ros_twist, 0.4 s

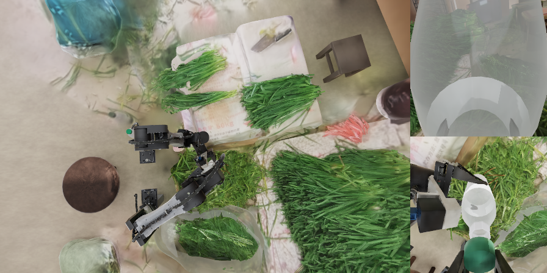R 310 4 525, 19 10 -98, 65 -76 5, 29. L 342 25 375, 40 -90 -17, -91 -36 -22, 61. Camera 305 109 1439, 2 7 -100, 100 -7 1

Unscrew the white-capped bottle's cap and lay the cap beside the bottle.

right_twist: {linear: {x: 0.000, y: 0.000, z: 0.000}, angular: {x: 0.00, y: 0.00, z: 0.00}}
right_gripper: {position: 0.000}
left_twist: {linear: {x: 0.028, y: 0.074, z: 0.031}, angular: {x: 0.00, y: 0.09, z: 0.14}}
left_gripper: {position: 0.021}
